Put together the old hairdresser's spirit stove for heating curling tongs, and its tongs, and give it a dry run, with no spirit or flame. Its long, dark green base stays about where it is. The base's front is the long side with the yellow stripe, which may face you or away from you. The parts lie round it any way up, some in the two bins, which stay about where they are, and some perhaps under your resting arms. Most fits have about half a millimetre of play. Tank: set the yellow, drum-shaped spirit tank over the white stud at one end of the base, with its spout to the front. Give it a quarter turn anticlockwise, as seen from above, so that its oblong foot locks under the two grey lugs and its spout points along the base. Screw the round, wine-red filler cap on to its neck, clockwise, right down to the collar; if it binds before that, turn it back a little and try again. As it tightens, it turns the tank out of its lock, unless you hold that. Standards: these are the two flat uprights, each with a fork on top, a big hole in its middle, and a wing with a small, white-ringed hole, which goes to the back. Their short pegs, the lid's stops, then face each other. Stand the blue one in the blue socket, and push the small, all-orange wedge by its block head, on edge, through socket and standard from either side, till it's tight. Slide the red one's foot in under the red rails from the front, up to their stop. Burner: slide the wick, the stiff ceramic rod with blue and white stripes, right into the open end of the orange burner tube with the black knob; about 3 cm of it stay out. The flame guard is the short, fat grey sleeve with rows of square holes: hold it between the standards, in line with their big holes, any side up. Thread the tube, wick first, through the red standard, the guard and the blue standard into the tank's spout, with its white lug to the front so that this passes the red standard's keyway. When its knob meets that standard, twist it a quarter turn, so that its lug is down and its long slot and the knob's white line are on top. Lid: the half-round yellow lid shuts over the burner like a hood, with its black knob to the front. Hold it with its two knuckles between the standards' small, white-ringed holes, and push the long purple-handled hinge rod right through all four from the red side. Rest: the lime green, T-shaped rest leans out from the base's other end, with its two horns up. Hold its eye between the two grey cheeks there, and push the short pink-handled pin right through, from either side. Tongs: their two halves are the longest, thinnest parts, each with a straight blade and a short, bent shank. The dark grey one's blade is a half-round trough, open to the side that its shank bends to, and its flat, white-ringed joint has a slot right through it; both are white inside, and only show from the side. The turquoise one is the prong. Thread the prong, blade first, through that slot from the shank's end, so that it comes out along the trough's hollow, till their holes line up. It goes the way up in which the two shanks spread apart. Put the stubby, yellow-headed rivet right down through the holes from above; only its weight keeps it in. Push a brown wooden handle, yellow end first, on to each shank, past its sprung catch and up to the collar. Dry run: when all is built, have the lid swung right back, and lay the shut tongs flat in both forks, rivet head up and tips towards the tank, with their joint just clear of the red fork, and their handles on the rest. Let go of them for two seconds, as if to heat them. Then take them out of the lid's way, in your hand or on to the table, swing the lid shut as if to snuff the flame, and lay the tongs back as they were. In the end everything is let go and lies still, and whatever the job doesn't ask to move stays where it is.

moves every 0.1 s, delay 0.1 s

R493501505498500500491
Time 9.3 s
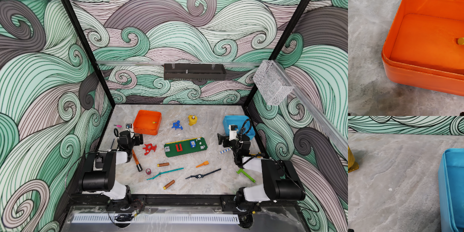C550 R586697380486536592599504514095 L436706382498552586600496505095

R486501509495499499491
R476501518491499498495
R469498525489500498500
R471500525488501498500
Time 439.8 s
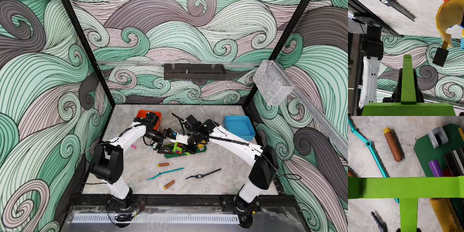C550 R515683341459591499523511597011 L506675343587542473523513596094

L500501503
L500500504
L500500504
L501500504
L500500504
L500500504
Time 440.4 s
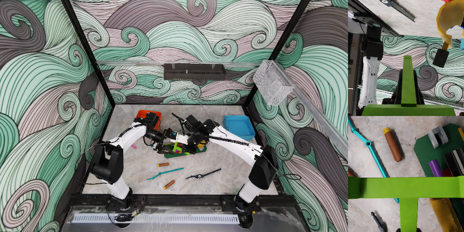C550 R515683341459591499523511597011 L506675343587542473523513596094

L500500503
hold
hold
hold
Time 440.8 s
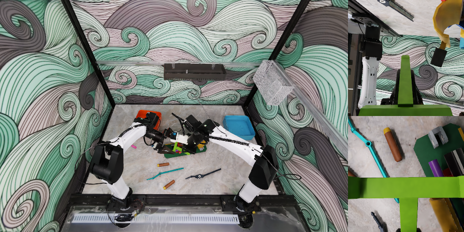C550 R515683341459591499523511597011 L506675343587541474523512597094

hold
hold
L500500500500500500460
L500500500500500500460
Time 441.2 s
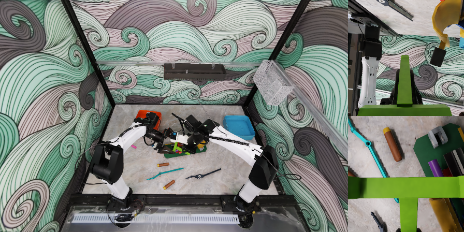C550 R515683341459591499523511597011 L506675344587541474523511597085

L500500500500500500460
L500500500500500500460
L500500500500500500460
hold
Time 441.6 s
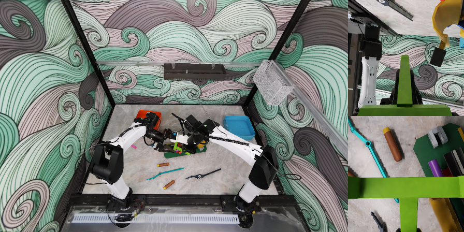C550 R515684341459591499523511597011 L506675344587541474523511597077

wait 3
R500500500500500500516
R500500500500500500516
R500500500500500500514
hold
hold
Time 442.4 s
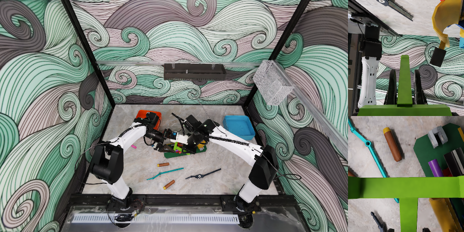C550 R515684341459591499523511597026 L506675344587541474523511597077

hold
R502498500
R503496500
R505490500
R507485500
R510478500
R514474500
R514475498
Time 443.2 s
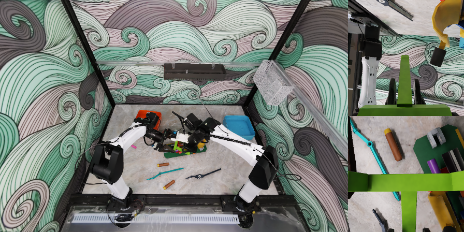C550 R515680341459591500523511597026 L506675344587541474523511597077

R513478496
R510485494
R508490494
R506492495
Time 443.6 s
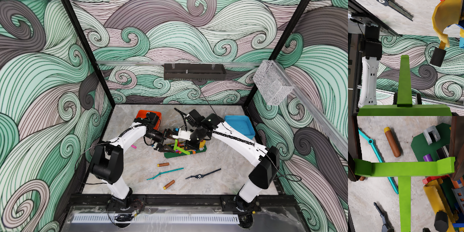C550 R518675342460592499524511597026 L506675344587541474523511597077

R504491497
R504491497
R503491498
R503491498
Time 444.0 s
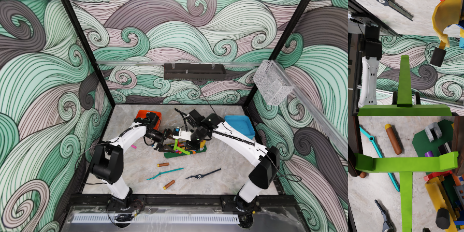C550 R519675341461592499524511597026 L506675344587541474523511597077

R501492498
R500495498
R499498499
hold
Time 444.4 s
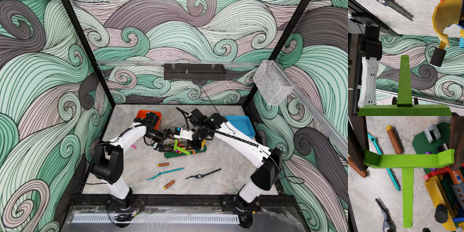C550 R519673341459591500523511597026 L506675344587541474523511597077

hold
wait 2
L492499499501499501490
L485498498503498501490
L471495498507498502490
